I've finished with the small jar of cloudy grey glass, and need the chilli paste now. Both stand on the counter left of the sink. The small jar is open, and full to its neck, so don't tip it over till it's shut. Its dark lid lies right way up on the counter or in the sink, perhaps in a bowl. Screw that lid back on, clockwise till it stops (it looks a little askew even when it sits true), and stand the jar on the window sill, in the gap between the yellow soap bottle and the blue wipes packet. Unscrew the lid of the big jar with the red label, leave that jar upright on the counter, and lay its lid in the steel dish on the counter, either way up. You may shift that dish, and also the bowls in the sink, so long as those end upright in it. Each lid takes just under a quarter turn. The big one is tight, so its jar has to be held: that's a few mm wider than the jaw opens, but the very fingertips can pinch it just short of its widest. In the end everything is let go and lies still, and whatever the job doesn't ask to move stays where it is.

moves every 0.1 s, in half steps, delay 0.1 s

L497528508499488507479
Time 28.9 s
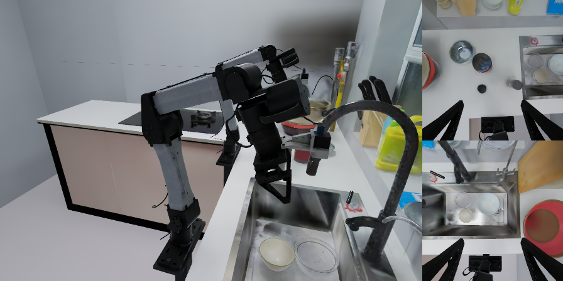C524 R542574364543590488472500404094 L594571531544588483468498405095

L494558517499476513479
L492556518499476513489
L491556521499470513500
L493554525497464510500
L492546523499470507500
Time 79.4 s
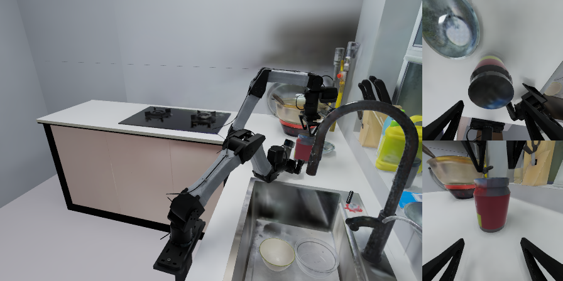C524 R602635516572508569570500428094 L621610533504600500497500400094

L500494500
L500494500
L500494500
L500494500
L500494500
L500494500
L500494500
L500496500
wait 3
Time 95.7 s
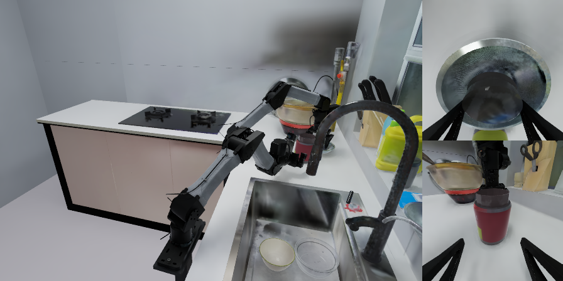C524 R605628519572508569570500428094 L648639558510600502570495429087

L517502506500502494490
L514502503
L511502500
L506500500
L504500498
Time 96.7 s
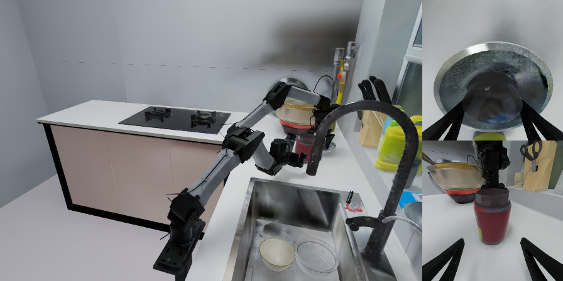C524 R605628519572508569570500428094 L650640559512599502569493428087

L499500498500500500508
L497496499
L496490502
L496490500
L491464499
L487436499
R500504500 L473402498
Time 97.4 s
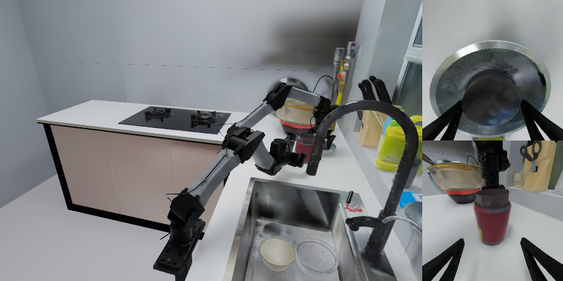C524 R605628519572508569570500428094 L650641559512599501569493428094

R498504501 L464376495
R498504501 L466390496
R500504500 L478416498
R500504500 L487450499
R498504501 L489474500
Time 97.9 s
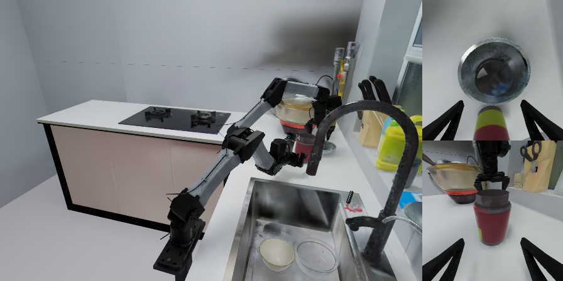C524 R605628519572508569570500428094 L647628558513599501569492428094

R500504500 L491476499
R500504500 L494476500
R500504500 L496476500
L498476501
L500480500
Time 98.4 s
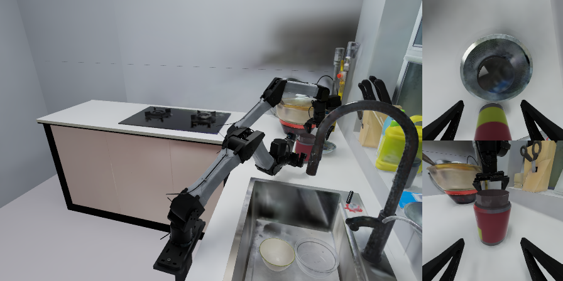C524 R605628519572508569570500428094 L645626558512599501569493428094

L501488502
hold
L501504502
L503504501
L502504499
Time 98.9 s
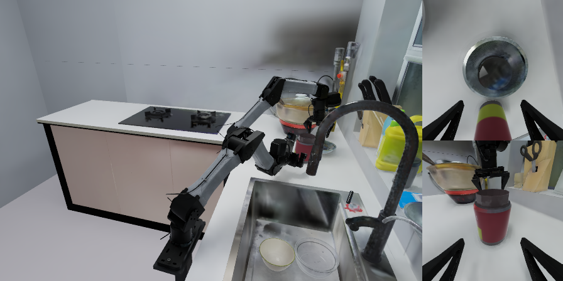C524 R605628519572508569570500428094 L645624558513599502569492428094

L502504499
L500506500
L500506500
L500506500
L500506500
